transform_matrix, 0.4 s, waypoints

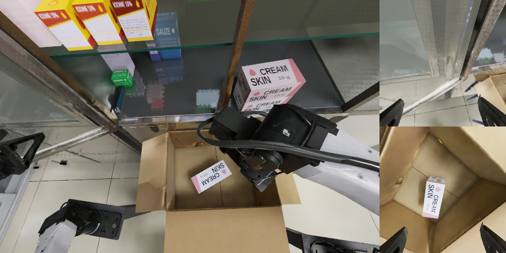R 220 -74 155, 6 -5 -100, -69 -73 -1, 92. L 191 442 318, 85 -1 -53, -1 -100 0, 92. Camera 120 35 600, 41 11 -90, 12 -99 -7
right matrix: 0.724 -0.688 0.061 0.220 -0.686 -0.726 -0.049 -0.074 0.078 -0.007 -0.997 0.155; gripper: 0.092
left matrix: 0.532 -0.010 0.847 0.191 -0.008 -1.000 -0.006 0.442 0.847 -0.004 -0.532 0.318; gripper: 0.092

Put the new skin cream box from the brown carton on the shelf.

right matrix: 0.612 -0.791 0.005 0.207 -0.791 -0.612 0.002 -0.011 0.002 -0.005 -1.000 0.059
left matrix: 0.532 -0.010 0.847 0.191 -0.009 -1.000 -0.006 0.442 0.847 -0.004 -0.532 0.318
